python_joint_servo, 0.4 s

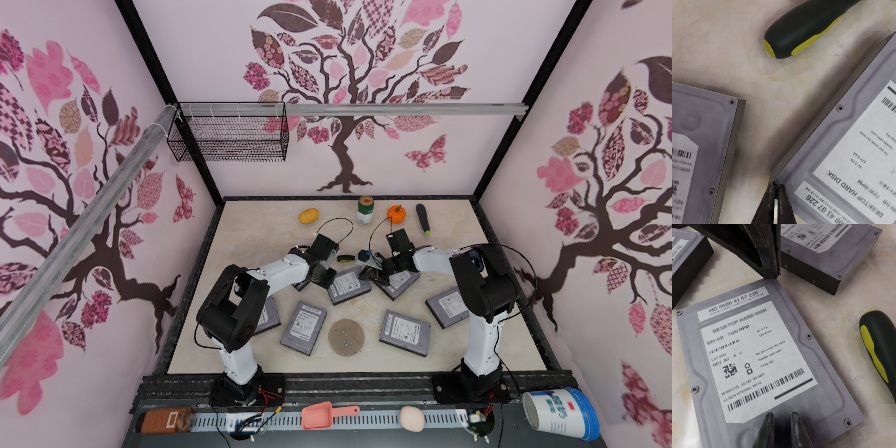R joints 23 113 62 -10 -45 -50, 337 -31 38, 3 77 -63, 100 -7 -3, 12. L joints -32 101 61 -27 0 -1, 333 100 41, 34 -19 -92, -51 -86 -1, 4. Camera -128 65 880, 64 -1 -77, -1 -100 0
right.servo_j([0.402, 1.975, 1.088, -0.177, -0.780, -0.868])
right.gripper.move(0.012)
left.servo_j([-0.557, 1.761, 1.061, -0.467, -0.004, -0.017])
left.gripper.move(0.004)

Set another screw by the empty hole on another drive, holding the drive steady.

right.servo_j([0.403, 1.997, 1.080, -0.173, -0.761, -0.867])
left.servo_j([-0.557, 1.769, 1.064, -0.468, -0.005, -0.017])
left.gripper.move(0.016)
